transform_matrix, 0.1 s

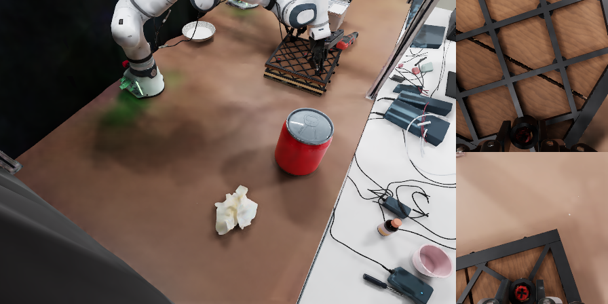R 707 -74 101, 36 -8 -93, -22 -98 0, 26. L 490 125 99, -1 0 -100, -86 -51 1, 27. Camera 852 -1149 859, -30 48 -83, 85 52 0
right matrix: 0.906 -0.221 0.361 0.707 -0.206 -0.975 -0.080 -0.074 0.370 -0.002 -0.929 0.101; gripper: 0.026
left matrix: 0.512 -0.859 -0.005 0.490 -0.859 -0.511 -0.002 0.125 -0.001 0.006 -1.000 0.099; gripper: 0.027

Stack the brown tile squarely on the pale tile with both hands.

right matrix: 0.907 -0.219 0.360 0.708 -0.204 -0.976 -0.078 -0.075 0.368 -0.003 -0.930 0.098; gripper: 0.000
left matrix: 0.504 -0.864 0.001 0.491 -0.864 -0.504 -0.002 0.123 0.003 0.000 -1.000 0.097; gripper: 0.000
